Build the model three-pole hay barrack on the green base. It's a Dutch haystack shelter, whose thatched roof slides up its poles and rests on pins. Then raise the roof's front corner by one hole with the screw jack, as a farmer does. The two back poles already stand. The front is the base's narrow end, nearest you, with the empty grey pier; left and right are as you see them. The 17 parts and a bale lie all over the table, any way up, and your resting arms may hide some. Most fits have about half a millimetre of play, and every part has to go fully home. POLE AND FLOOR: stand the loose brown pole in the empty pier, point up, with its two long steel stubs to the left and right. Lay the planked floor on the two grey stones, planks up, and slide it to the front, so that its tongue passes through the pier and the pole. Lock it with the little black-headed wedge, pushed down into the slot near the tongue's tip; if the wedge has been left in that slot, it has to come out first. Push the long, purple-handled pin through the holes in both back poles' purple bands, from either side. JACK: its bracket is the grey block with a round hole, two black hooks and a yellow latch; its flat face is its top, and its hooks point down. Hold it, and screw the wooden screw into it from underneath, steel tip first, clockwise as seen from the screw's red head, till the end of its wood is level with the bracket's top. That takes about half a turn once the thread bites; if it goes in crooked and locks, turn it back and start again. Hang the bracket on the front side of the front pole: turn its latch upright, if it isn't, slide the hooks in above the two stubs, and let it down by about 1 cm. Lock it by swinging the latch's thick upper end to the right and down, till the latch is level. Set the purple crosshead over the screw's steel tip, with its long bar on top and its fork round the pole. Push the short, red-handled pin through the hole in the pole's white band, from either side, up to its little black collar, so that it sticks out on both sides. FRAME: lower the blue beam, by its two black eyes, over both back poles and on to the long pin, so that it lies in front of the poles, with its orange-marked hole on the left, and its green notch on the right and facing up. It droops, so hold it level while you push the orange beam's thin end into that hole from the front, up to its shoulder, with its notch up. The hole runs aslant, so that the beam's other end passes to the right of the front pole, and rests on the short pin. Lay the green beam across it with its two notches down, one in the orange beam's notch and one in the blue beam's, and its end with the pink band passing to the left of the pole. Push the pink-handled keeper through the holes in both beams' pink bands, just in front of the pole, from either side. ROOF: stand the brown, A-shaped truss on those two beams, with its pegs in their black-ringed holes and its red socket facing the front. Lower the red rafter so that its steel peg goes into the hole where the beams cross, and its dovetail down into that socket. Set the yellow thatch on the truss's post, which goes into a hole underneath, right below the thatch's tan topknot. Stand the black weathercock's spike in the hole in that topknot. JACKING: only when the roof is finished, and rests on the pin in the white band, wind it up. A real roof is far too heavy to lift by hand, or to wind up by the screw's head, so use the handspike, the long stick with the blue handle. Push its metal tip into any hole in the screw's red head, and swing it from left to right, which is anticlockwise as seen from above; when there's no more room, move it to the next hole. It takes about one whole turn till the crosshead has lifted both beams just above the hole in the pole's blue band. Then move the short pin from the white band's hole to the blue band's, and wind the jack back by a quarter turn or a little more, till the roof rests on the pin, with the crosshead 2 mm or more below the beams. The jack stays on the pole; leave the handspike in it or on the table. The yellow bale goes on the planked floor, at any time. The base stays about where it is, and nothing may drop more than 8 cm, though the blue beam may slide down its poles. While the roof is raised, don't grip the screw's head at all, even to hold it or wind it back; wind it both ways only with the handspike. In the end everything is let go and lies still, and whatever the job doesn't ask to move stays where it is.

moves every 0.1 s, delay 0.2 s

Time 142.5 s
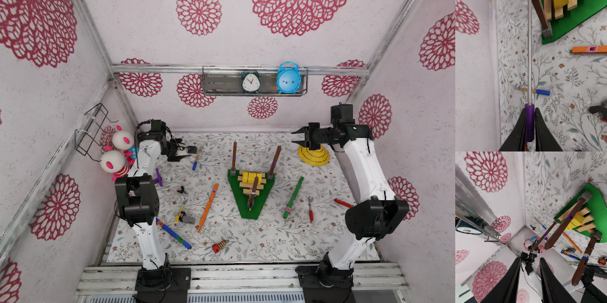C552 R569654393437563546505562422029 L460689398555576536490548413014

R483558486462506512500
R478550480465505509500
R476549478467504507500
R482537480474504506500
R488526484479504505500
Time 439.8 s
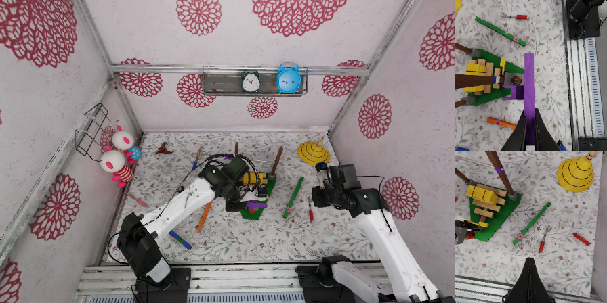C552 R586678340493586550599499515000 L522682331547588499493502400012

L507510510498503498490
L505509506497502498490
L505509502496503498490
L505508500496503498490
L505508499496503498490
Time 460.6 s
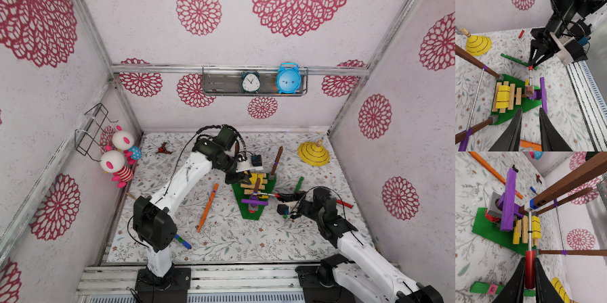C552 R555692344435545562512426566014 L526665349571570492487501401027

hold
hold
hold
hold
hold
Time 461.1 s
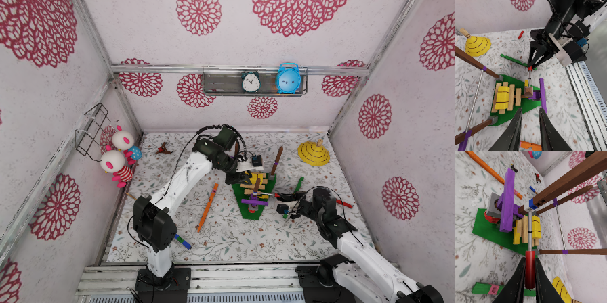C552 R555692344436545562514427567014 L526665349571570492487501401027

L509507504501498500505
L519515507502497499505
L521519506501497500500
L517523505500496501500
L513522506500496502500
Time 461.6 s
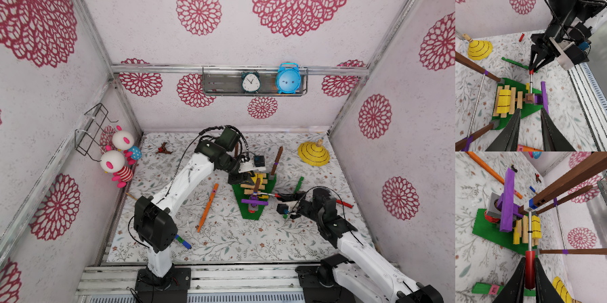C552 R555692344436545562514427567014 L530665349572569493486504401032

L510522505499496503500
L508520502499498503500
L506521500498499504500
L502519500497498504500
L499516502498498504500
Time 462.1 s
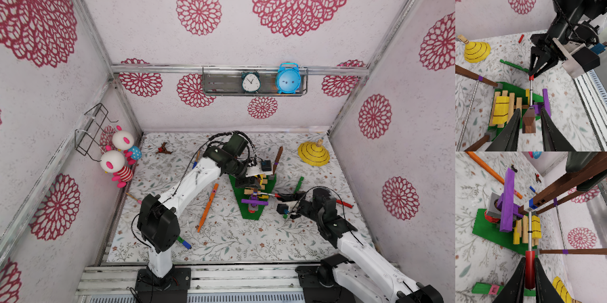C552 R555692344436545562514427567014 L535670348573568493486504401032

L497514503498497503500
L497512503498497503500
L497512503498497503500
L497510504499497503500
L497510503499498503500
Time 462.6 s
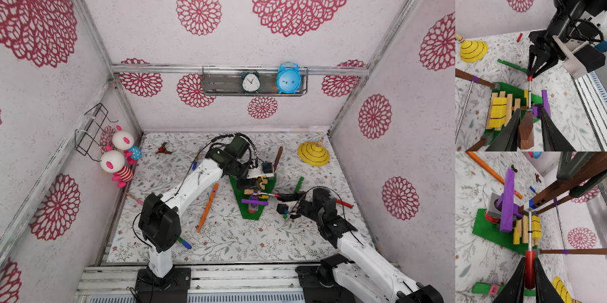C552 R555692344436545562514427567014 L536672348572569492486503401032

L498507502499498502500
L499505501
L499502501
hold
hold
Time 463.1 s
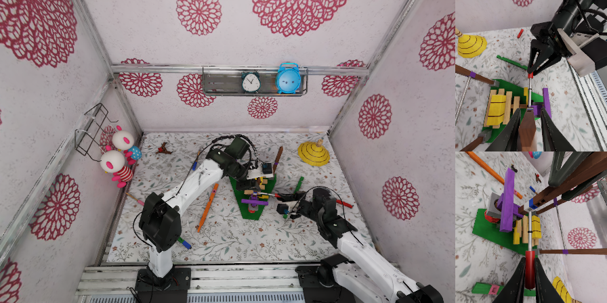C552 R555692344436545562514427567014 L536675348571570492488502401032

hold
L501499500500501500468
L501499500500501500468
L501499500500501500486
L501499500500501500486
L500499500500501500486
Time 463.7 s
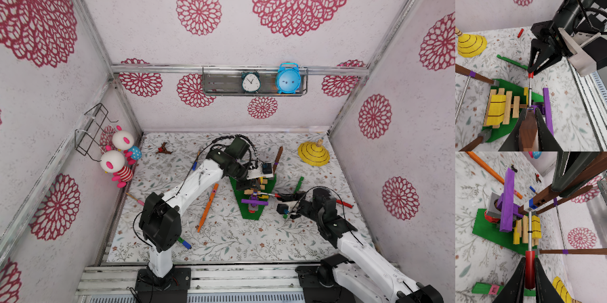C552 R555692344436545562514427567014 L536675349571570492488501401014

hold
hold
hold
hold
hold
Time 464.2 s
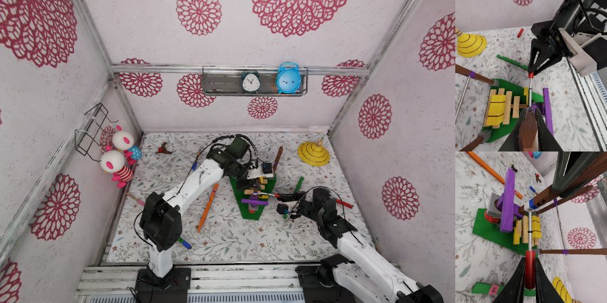C552 R555692344436545562514427567014 L536675349570571492488501401014

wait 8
R499499501
R497499501499499500500
R497499501
R498499501
R499498502
R499497502
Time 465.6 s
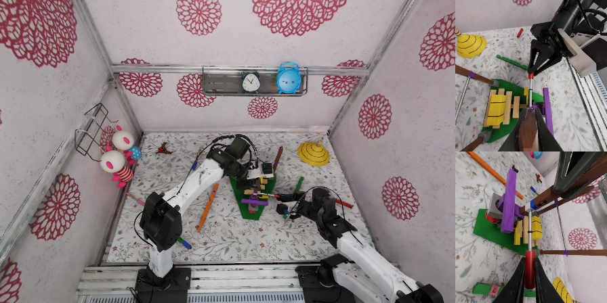C552 R555693344436545562513427567014 L536675349570571492487501401014

R499497502
R499497502
R499497502
R499496502
R499496501
R499498500
hold
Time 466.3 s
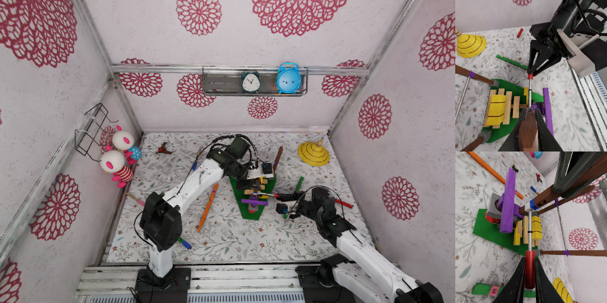C552 R555692345436545561513427568014 L536675349570571492487501401015

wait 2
R498501500499499499500
R496502500
R497502503498500499500
R498502505498502499500
R496498506500503499500
R492495506
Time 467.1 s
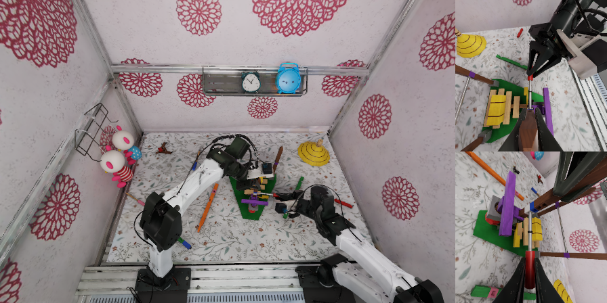C552 R554692345435546560512428568014 L536675349570571492487501401015

R489495505
R489495505
R490496505501503501500
R490496505501503501500
R489496505501502502500
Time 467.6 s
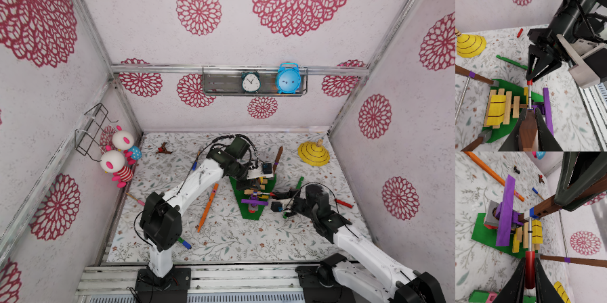C552 R550692346436548560511428569014 L536675349570571492487501401015

R489496505501502502500
R489498503501501501500
R489499501500500501500
R492500500
R495499500
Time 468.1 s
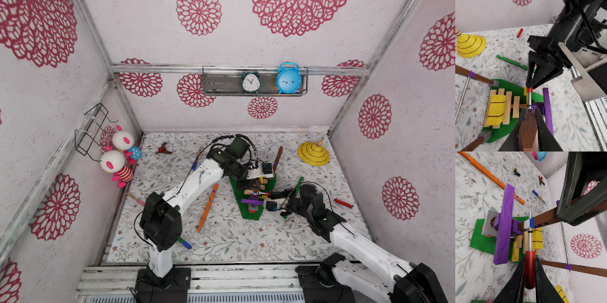C552 R546692346436548559510428569014 L536675349570571492487501401015

R497499500
R497500500
R497499500
R497499500
R498500500
R498499500
R498499500
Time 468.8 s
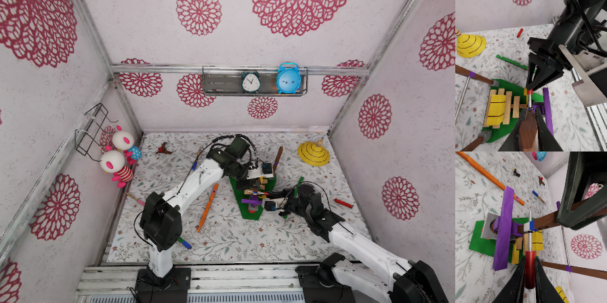C552 R545692346436548560511429569014 L536675349570571492487501401015

R498499500
R498499500
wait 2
R499500500 L500499500
R500500500499500500500 L500499499
R500500500499500500515 L501499499500500500516
R500500500499500500515 L501499499500500500516
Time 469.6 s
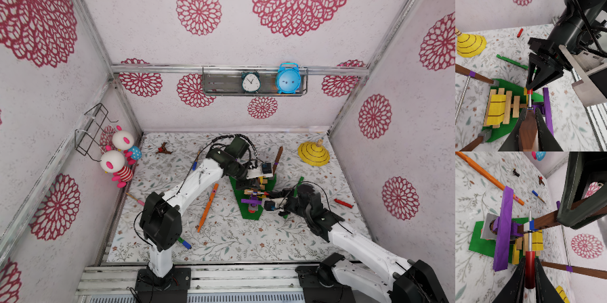C552 R544692346436548560511429569014 L535675349570570492487501401015

R502500501500501500509 L501499499500500500514
R506500502
R506501502
R506502501499503499500
R511505491496501497500 L489495496499501502500
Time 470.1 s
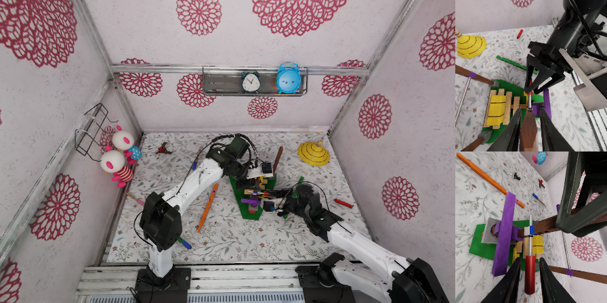C552 R543692346434547559511429569029 L536674349571570491487501401030

R517507480493499495500 L478488493497503503500
R520500478494499496500 L474481496498502502500
R520495479497499497500 L474476501500500500500
R517495483498499498500 L479480503501499499500
R514495487 L484481503503499499500
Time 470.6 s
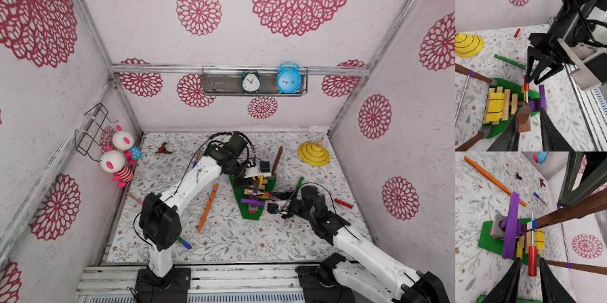C552 R547690342435549558511430571029 L532671348569571489485499401030

R511495492500500498500 L490484502503499498500
R509494495501500499500 L492487501503500498500
R506497497 L493490500
R504499498 L494491500
R502502499 L495491500
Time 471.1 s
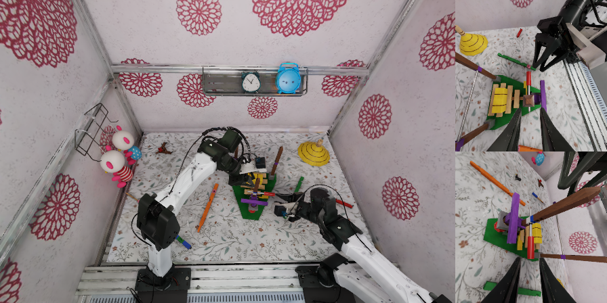C552 R551686339435547559512429570029 L529668349570571490486499401030

R502502499 L495491500
R502501499 L496492500
R502502499 L497495500
hold
hold
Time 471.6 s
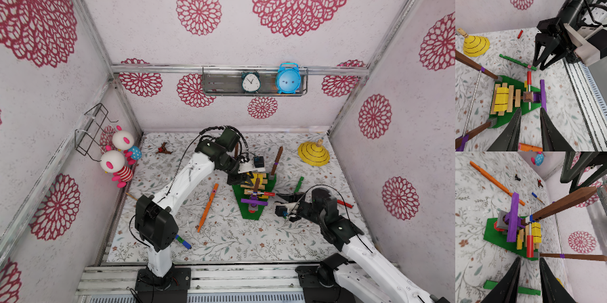C552 R552686339435547559512429570029 L527666349571570491486501401030

L500503500
L500502500
L500502500
L500502500
L500502500
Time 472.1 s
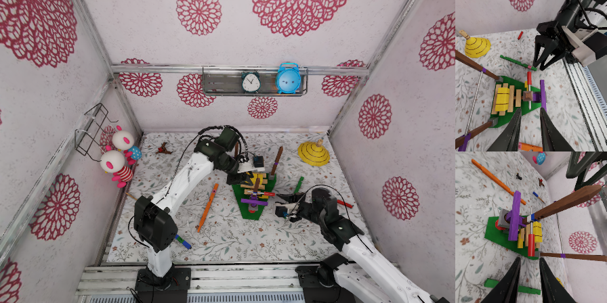C552 R552686339435548559511429570029 L527665349571570492486502401030

L500502500
L500502500
L500502500
R513508500484515503500 L483513507489486506508
R527517501469529506500 L465524514479473512508
R537515504462539509500 L445534520472462516505
R542515505461544509500 L433538521470457518500
R543515502463545509500 L429539515469456518500
R544513498465546509500 L429536509470456517500
R545510494467548509500 L430533502471456516500
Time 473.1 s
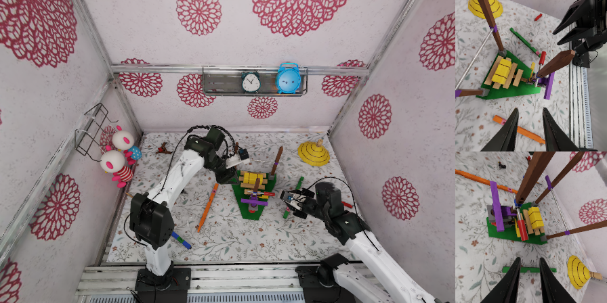C552 R560684341450561562542454579029 L511675356564577496522476405037

R545508492469548509500 L430531497471455515500
R544504490472548508500 L431529490471455515500
R544503488474547507500 L432528484471456515500
R539500489479541506500 L434528478470456515500
R535498491484536504500 L436528474470456515500
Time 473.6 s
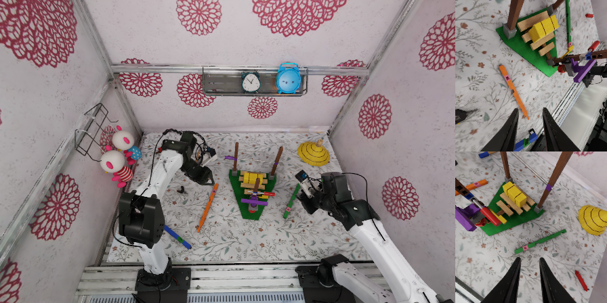C552 R574682342475577558583487554029 L482688358552585498571455446037

R526500492487528502500 L438527470469456515500
R520502492490521501500 L439526467469456515500
R514504494493515500500 L442524461468457515500
R512503497495510500500 L445523455467457514500
R508503499496507499500 L451520449467458513500
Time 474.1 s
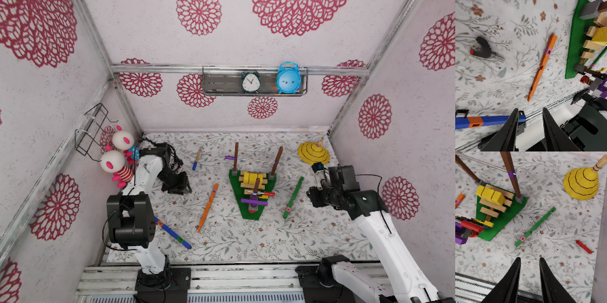C552 R583678341488584553597500522029 L457698349543590493590458510037

R507503500497505499500 L456517446467459513500
R505505499497503498500 L464513447469464511500
R504506498498503498500 L470511449471469509500
R504505499498503498500 L479507457477477507500
R504505499498503498500 L487504464481484506500
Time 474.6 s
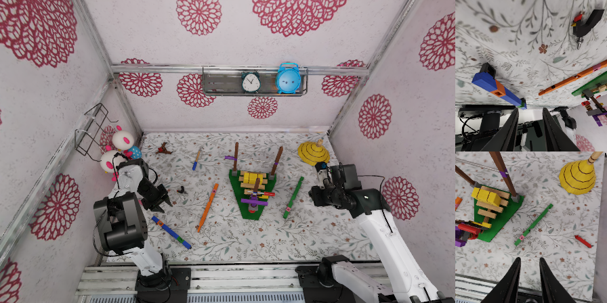C552 R585678341490585551599501517029 L439706333541590482572480566037

R504505499498502498500 L493501473486490504500
R503505499 L496500478489493503500
R502504499 L497500481490496502500
R501503499 L499500483491498502500
R500503499 L500499484492500502500
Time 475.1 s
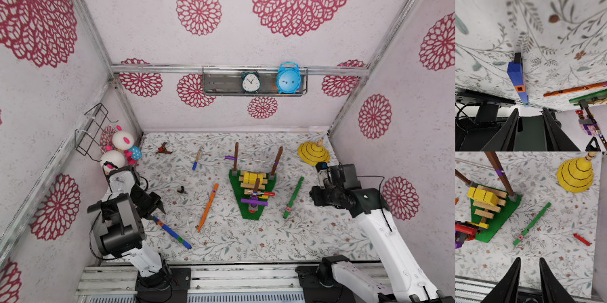C552 R586678341493586551599500515029 L434708326542588479558492581037

R500503499 L500499484492500502500
R500503499 L500499484492500502500
R500502499 L500499484492500502500
R499502499 L500498486493500501500
L500498491495500501500
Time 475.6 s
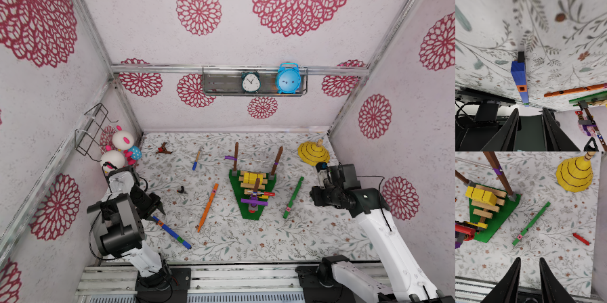C552 R586679341493586550599499514029 L434708325542588477557494582037

L500499495
L500499498
hold
hold
hold
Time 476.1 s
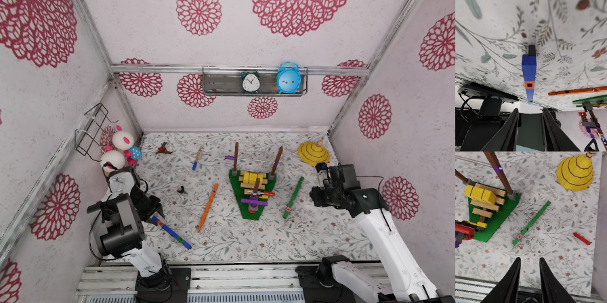C552 R586679340493586550599499514029 L434707322541587472557499582037

hold
L505512503504500501500
L510524505507499501500
L511529502506499501500
L511527504505499501500
L508522506505499501500
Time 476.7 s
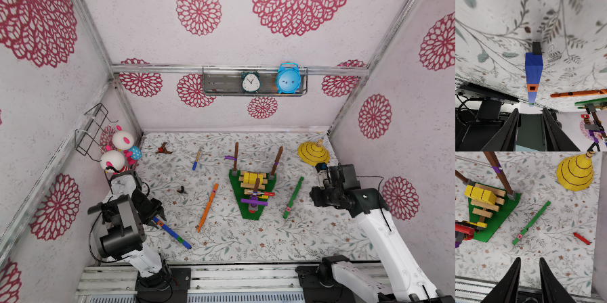C552 R586679340493586550599500514029 L436711319541587472557500582037

L507518506505500501500
L506514504504500500500
L505510502503501499500
L504507504
L503504506
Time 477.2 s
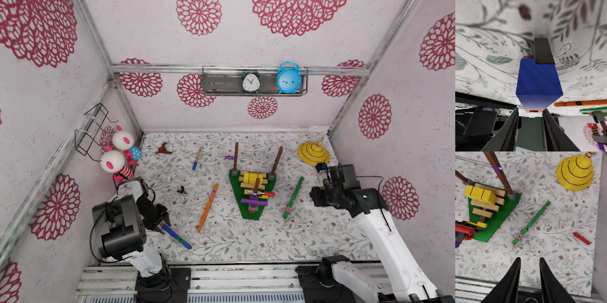C552 R586679340493586550599500514029 L439718317540587471557501582037

L502503507503500499500
L502503506
L502503506
L502503506
L502502505
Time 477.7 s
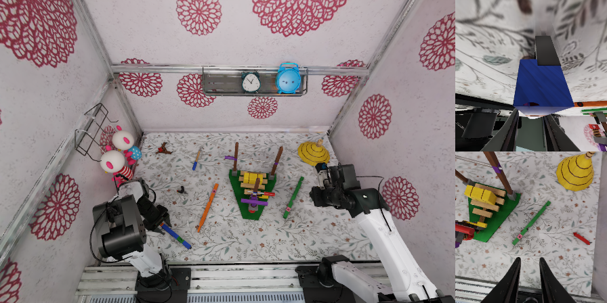C552 R586679340493586550599500514029 L440719317540587472557500582037

L501502503
L501501501
L500501500
hold
L500501499499501500462
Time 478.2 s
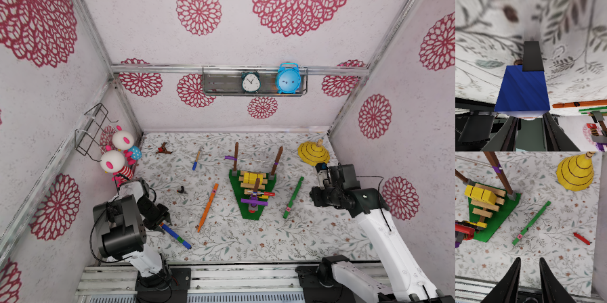C552 R586679340493586550599500514029 L440719318541588474557498582037

L500501499499501500462
L500501499499501500483
L500501499499500500484
L500501499499500500484
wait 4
L496488506501495504490
L492476513502490508490
L483465537514483515490
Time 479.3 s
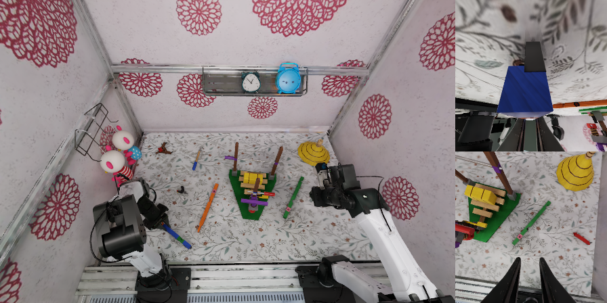C552 R586679340493586550599500514029 L440719318541588474557498582017

L476456558527478521490
L475447569536473522490
L475442575541471521490
L477432574544469516490
L478423572546469513490
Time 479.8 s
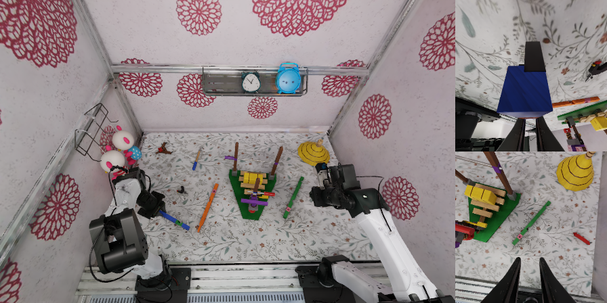C552 R586679340493586550599500514029 L435708333526596501541488591017

L481410565548470508490
L484400560549472505490
L486389552551475501490
L488381545553477499490
L495374539555483498490
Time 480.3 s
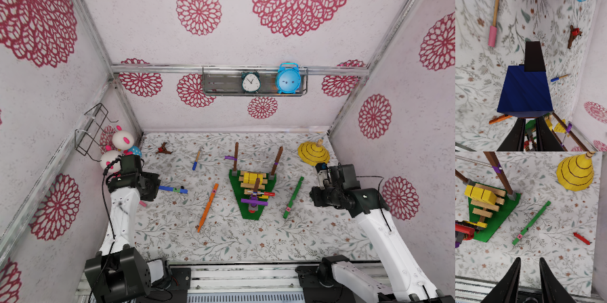C552 R586679340493586550599500514029 L431685352506586551514449585017

L503368536556488499490
L522386545550497499490
L536404552544504499490
L551428556537509499490
L558443556532511498490
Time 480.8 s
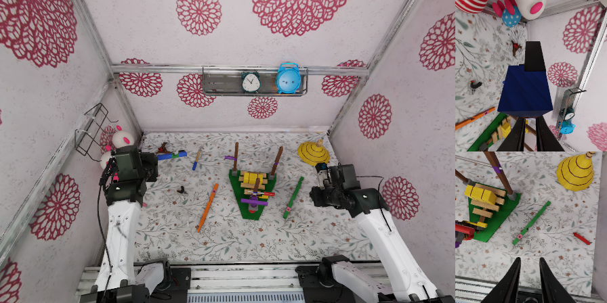C552 R586679340493586550599500514029 L436654366499551586503414551017

L565449549531511497490
L568448542531511496490
L571447533531511494490
L572449526530511492490
L573451518529511490490
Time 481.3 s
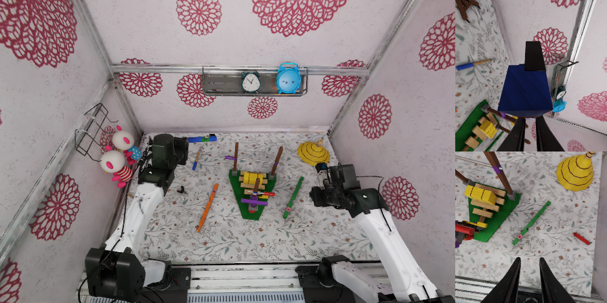C552 R586679340493586550599500514029 L465652385519535592510406534017

L575453511529511489490
L576455503528511487490
L575457497526511486490
L574462488524511485490
L572466483522511485490
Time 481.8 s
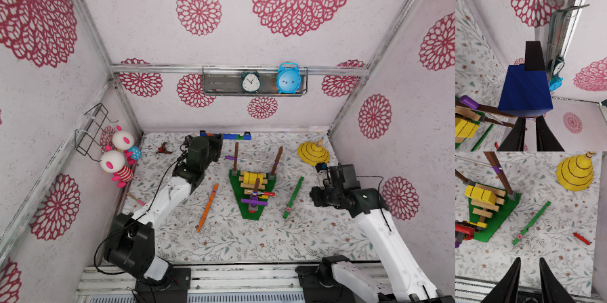C552 R586679340493586550599500514029 L500653391540519590509402516017

L564474480519511486490
L554481480516511488490
L529485490513506489490
L510486500511501491490
L499487504509499493490
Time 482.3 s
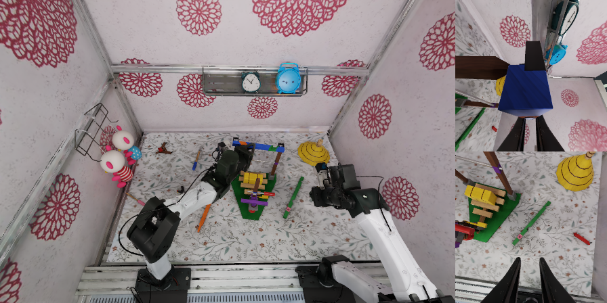C552 R586679340493586550599500514029 L530659383558507581505400506017

L498492505507500495490
L498491503506500496490
L499489502506501496490
L500486500506501496490
L500485499506501496490
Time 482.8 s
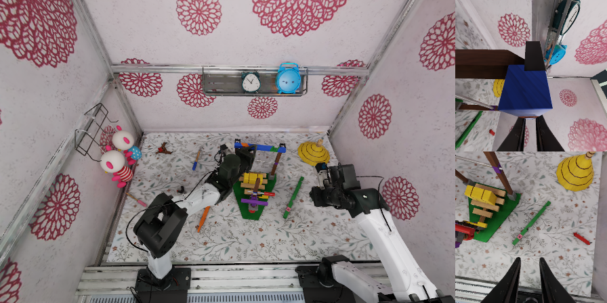C552 R586679340493586550599500514029 L531662385557504582502400503017

L500485499506501497490
L499485500506501497490
L500485499506501497490
L500485499505501497490
L500486499505501497490
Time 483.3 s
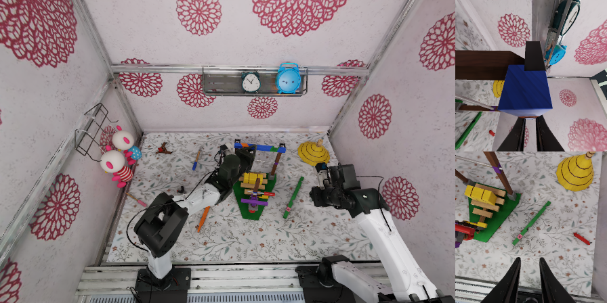C552 R586679340493586550599500514029 L531662385557503582501400502017

L499488500504501498490
L498491501
L497495501
L497497502
L497497502
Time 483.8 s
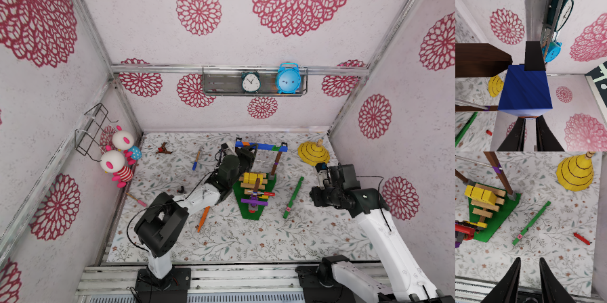C552 R586679340493586550599500514029 L532659384559498581499400498017

L497498501
L498498501
L499498500
hold
hold
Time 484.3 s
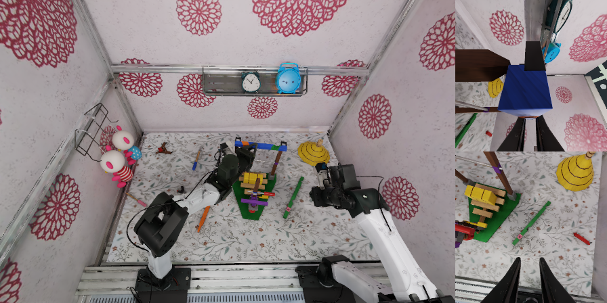C552 R586679340493586550599500514029 L532659385558498581499400498017

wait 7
L499498500
L497498501500499500490
L497500501
L497502501499499500490
L498505501
L498507501498499501490
L497504501500499500490
L497502502501498499490
L498505501
L498509501
L500516500
L501522500499500501490
L502520500
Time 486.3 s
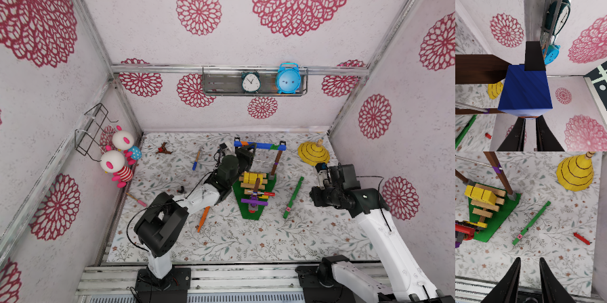C552 R586679340493586550599500514029 L531659385557497582499400497016

L503518501
L504516502
L504516502
L504516502
L504516502
L503514501
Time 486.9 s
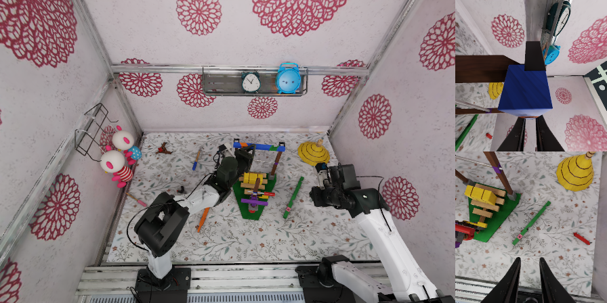C552 R586679340493586550599500514029 L530661385557496582498400497016

L501508500
L500506500
L500506500
L500505500
L500505500
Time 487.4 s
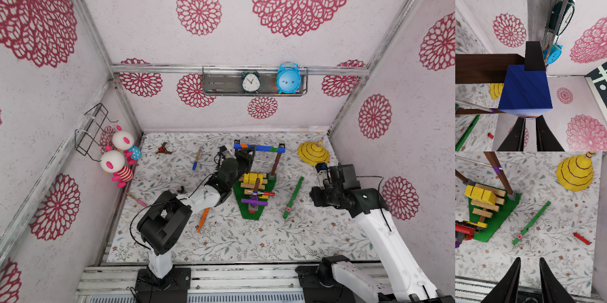C552 R586679340493586550599500514029 L531663385557497582499400497016

L500504501
L500504501
L500504501
L500504500
hold
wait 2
